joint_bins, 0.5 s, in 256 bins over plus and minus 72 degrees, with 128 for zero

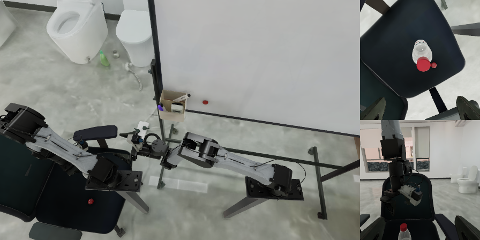R joints 73 180 110 81 -11 3, 167 332 910, 11 97 20, 99 -10 -1, 92. L joints 71 132 50 -9 4 110, 104 570 786, 5 -5 -100, -63 -77 1, 91. Camera -195 46 1799, 49 2 -87, 5 -100 0

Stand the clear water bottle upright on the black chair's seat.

128 128 128 128 128 128 255 128 128 128 128 128 128 255
